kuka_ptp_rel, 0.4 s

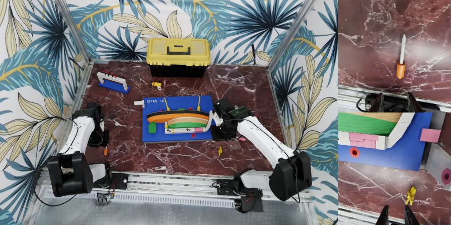R joints 26 72 55 -65 -4 15, 196 -194 111, 7 12 -99, 21 -97 -10, 19. L joints 10 66 43 -71 -4 -1, 141 339 75, -10 5 -99, 16 -98 -7, 31. Camera -179 10 979, 50 2 -87, 5 -100 1

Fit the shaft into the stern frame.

R: PTP_REL {A1 0.17, A2 -2.63, A3 -2.05, A4 -2.10, A5 1.43, A6 0.75}
R: GRIP(19.8)
L: PTP_REL {A1 0.08, A2 0.10, A3 0.03, A4 0.10, A5 -0.26, A6 -0.06}
L: GRIP(30.2)
